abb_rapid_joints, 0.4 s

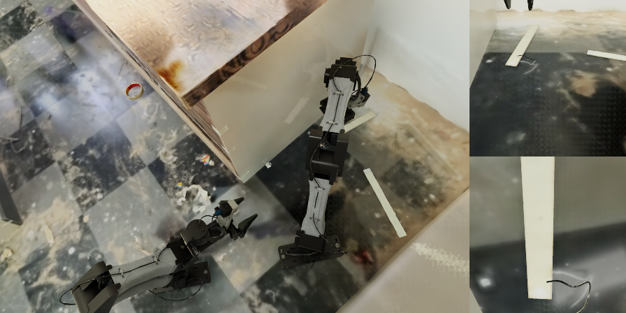R joints -27 126 120 -84 -1 46, 381 -405 120, -1 1 -100, -95 -31 0, 47. L joints -64 53 7 36 0 -1, 140 -60 150, 44 -88 -18, -89 -45 2, 67. Camera -169 -163 1107, 46 10 -88, -16 -97 -20
T_ROB_R: MoveAbsJ [-26.6,126.5,120.1,-84.3,-0.6,45.8], vmax, fine, tool0;
T_ROB_R: g_MoveTo 46.8;
T_ROB_L: MoveAbsJ [-63.5,53.2,6.7,36.4,-0.2,-1.0], vmax, fine, tool0;
T_ROB_L: g_MoveTo 67.0;

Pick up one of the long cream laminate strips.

T_ROB_R: g_MoveTo 46.1;
T_ROB_L: MoveAbsJ [-64.2,53.3,7.6,37.5,-0.4,-0.2], vmax, fine, tool0;
T_ROB_L: g_MoveTo 66.4;
